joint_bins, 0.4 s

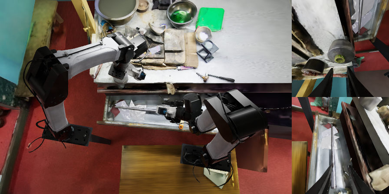R joints 29 106 10 48 -30 -57, 199 -104 -37, 26 72 -65, 94 -3 35, 41. L joints -38 114 86 -69 -16 60, 304 135 74, 10 29 -95, -99 16 -5, 35. Camera -16 -50 792, 29 5 -95, 17 -99 0

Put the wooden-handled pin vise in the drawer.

115 50 139 31 138 127 113 134 128 132 127 133 116 79
